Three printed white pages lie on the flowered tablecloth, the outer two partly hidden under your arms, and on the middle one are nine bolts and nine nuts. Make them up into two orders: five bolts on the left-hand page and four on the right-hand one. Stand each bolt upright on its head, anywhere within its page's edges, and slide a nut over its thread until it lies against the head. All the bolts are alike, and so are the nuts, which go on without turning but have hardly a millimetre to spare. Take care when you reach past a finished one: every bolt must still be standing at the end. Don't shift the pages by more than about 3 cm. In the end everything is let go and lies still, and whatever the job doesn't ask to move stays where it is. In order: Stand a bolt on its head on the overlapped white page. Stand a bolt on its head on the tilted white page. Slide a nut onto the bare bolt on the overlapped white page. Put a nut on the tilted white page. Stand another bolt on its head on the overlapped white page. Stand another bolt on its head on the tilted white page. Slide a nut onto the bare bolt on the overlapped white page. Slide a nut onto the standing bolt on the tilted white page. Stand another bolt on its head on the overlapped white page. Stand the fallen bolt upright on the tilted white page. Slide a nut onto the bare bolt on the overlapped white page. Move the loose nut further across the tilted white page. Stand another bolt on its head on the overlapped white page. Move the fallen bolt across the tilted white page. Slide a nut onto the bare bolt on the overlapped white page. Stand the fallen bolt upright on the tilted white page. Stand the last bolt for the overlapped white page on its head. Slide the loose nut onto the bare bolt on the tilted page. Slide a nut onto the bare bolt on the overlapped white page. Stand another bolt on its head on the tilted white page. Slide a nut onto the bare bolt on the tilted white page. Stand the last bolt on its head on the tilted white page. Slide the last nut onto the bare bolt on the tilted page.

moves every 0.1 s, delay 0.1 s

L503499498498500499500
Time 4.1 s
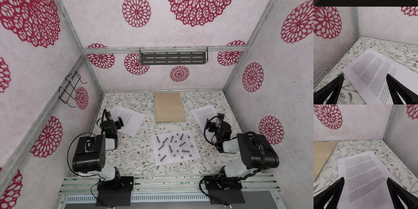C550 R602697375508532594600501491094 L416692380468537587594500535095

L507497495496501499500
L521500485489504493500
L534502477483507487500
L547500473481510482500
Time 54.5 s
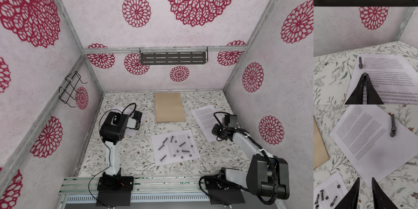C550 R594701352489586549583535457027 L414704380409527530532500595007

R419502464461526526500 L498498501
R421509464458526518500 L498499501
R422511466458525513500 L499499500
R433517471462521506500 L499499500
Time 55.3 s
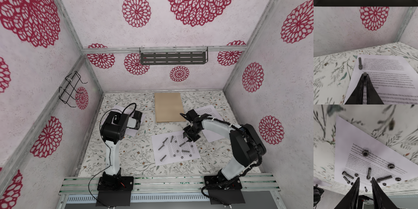C550 R546710339471596498557516419027 L413704380408526530531500595007

R501501492494503498500
R502500493495502498500
R502499492495501498500
R502499493496501498500
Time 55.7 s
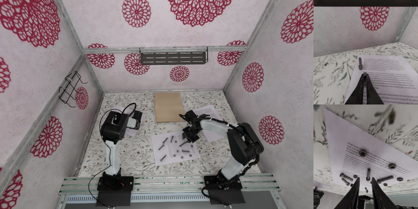C550 R546711338471596496555513418027 L413704380408526529530500595007

R502499493496501498500
R502499494496501498500
R502499494497500499500
R502500495
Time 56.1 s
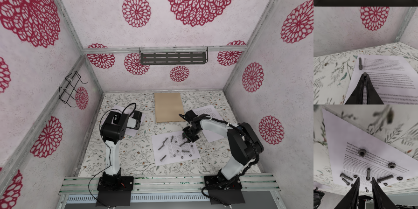C550 R546710338471596495554512417027 L413704380408526529530500595007

R502500496
R501500497
hold
hold
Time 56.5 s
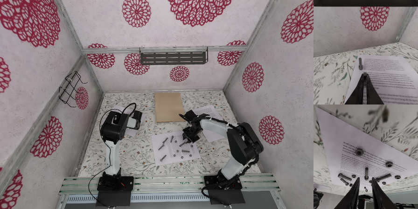C550 R546710337472596493554510417027 L413704380408525529530500595007

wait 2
R501505500498499499500
R502509500496498498500
R502513501494498497500
R500514502494499497500
R499510502496499498500
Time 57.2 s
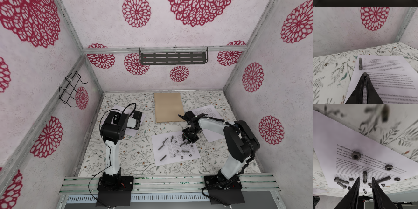C550 R547713336474596489555505417027 L413704380408525529530500595007

R500507501
R500504501
R500502501
R499502501
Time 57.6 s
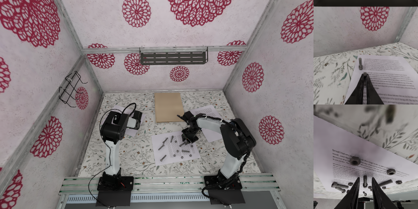C550 R547715336476596486555502417027 L413704380408525529530500595007

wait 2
R500502501
hold
R499500502
R499499502
hold
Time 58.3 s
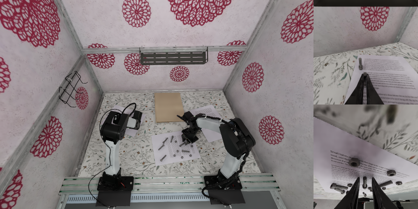C550 R547716337476596486556502417027 L413704380408525529530500595007

hold
hold
hold
R500500500500500500472 L500500500500501500520
R500500500500500500472 L500500500500500500520
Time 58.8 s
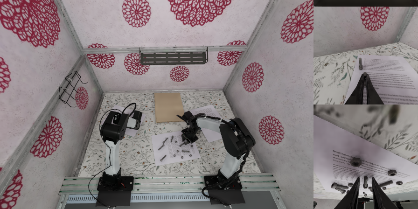C550 R546716337476596486556502417018 L413704380408525529530500595009

R500500500500500500490 L500500500499500500515
R500500500500500500494
R500500500500500500494
R500500500500500500494
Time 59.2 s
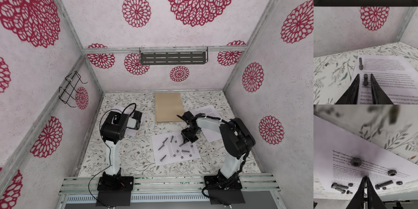C550 R546716337476596486556502417007 L413704379408525529530501595025

R502494498499500499494 L503495497499500500500
R503487496498500498494 L506491494498500500500
R513473503506497494494 L521488488494506496500
R523460511515495489494 L538485484492513491500
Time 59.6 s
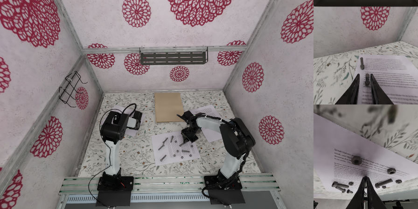C550 R546714337476596485556501417007 L413704378408526528530504595025

R541453524530492480494 L561485477488524486500
R555452536541490472494 L574492469483531483500
R565462542545492467494 L580500464479536484500
R571473543544495463494 L582505463477538485500
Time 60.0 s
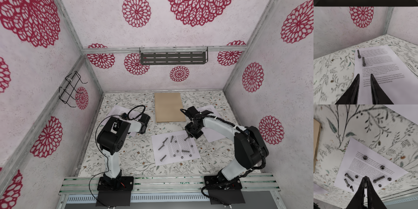C550 R555701344490599512563516424007 L433698373420537547553507585025

R573479545543500461494 L581508462477540488500
R573476550544504460494 L581508461477542490500
R572473551544509460494 L582509460479544492500
R570469550544513460494 L584508460480546493500
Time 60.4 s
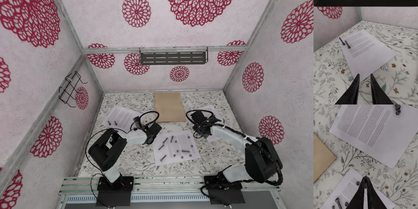C550 R576699353522586545573517433007 L462697364450554567584512553025

R567470546540516463494 L586508460482548494500
R563471541537519465494 L589506461485549494500
R558475535532521468494 L591505461488551493500
R554477528529523471494 L593503460490552493500
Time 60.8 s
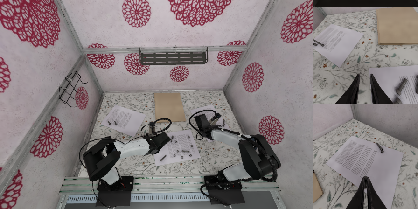C550 R594698365552557563571511431007 L490699352485567573599514507025

R550482523525523475494 L593501459492553492500
R547488518522524477494 L595498458494554491500
R535496509516518483494 L596498457496555490500
R524500503511513489494 L597499456497556490500
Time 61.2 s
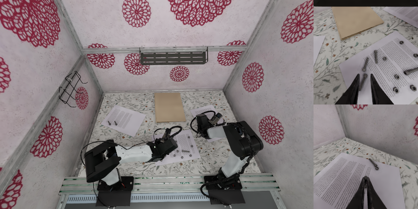C550 R608702372574534558561503421007 L516702339522573565590510458025

R514495501509509494494 L597500456499556489500
R510495499507507496494 L598496456500556486500
R508496498505506496494 L587498461501549485500
R507497499505506496494 L576501466501543486500
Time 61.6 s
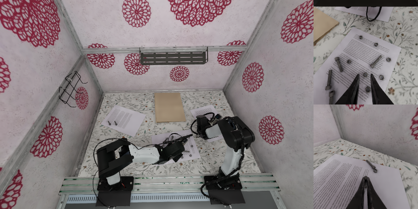C550 R610706372578529555558500418007 L540708327550575543560506420025

R507497499505506497494 L554501475500529488500
R506499498504505497494 L538500483500519490500
R506499497503504498494 L527492488500512490500
R506498497503504498494 L523487491500508490500
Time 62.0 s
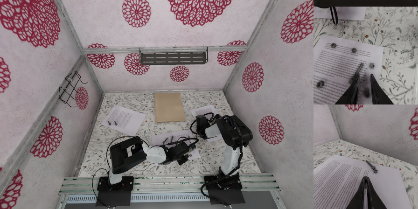C550 R611706373580527554556500417007 L551714321559575529540504409025

R505499497502503499494 L522484492500507490500
R505499496502503499494 L521484493499507490500
R505498496502503499494 L521485493499506490500
R505499496502503499494 L520485493499506490500
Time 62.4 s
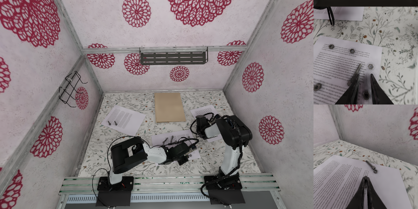C550 R611706373580527554556500417007 L552714320560574528539504408025

R505499496502503499494 L517487494500505492500
R505499497502503499494 L512491496500504494500
R504499497502502499494 L507494497500502496500
R503498497 L503498499
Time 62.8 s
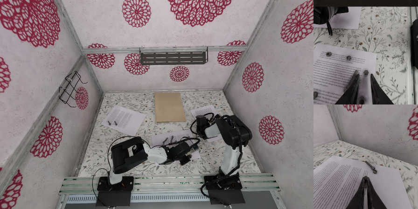C550 R612706373581526553555501416007 L556710319566570526535501406025

R502499498
R501499498
L498502500
L498502500
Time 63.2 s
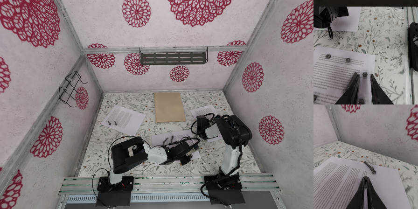C550 R612706372581525552554501416007 L557710319568569526534501406025

L498502500
L498502500
L498502500
L498502500
L498502500
L499502500
L499502500
L499502500
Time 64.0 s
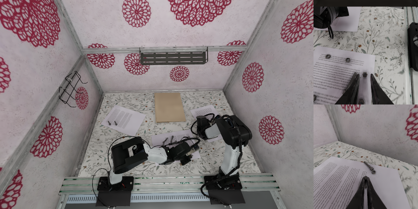C550 R612706372581525552554501416007 L557710318568569525534501406025

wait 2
L496505505498487502500
L492509510495474504500
L493508509495466504500
L495503510497463502500
L497498509500467500500
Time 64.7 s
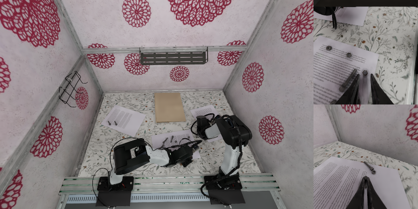C550 R612706372581525552554501416007 L557713319560572534551498414025

L496497508501471499500
L496499508502477500500
L496500507502483500500
L497500506502489501500
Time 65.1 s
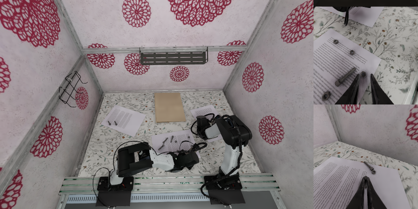C550 R612706372581525552554501416007 L558713320551572547569497428025

L497501505502492501500
L498501505502495502500
L499502504502496502500
L498504504502497503500
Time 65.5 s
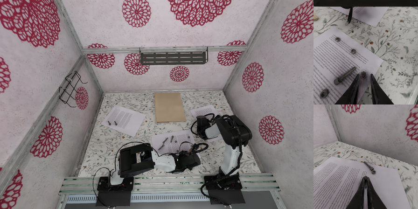C550 R612706372581525552554501416007 L557714320549572549573497432025

L498504504502497503500
L498504504502497503500
L498504504502497503500
L498501505502497502500
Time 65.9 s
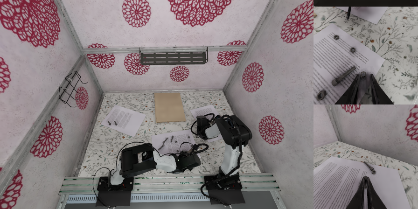C550 R612706372581525552554501416007 L557716320547573549574498432025

L497501504502498502500
L497501504502498502500
L497501504502498502500
L497501504502498502500
L497501504502498502500
L497501503502498502500
L497501503
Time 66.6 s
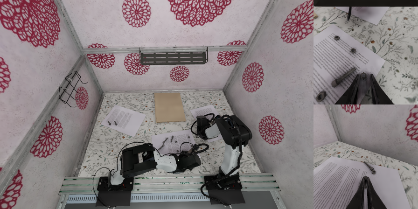C550 R612706372581525552554501416007 L557716321547572551574499433025

L497501502
L498501501
hold
hold
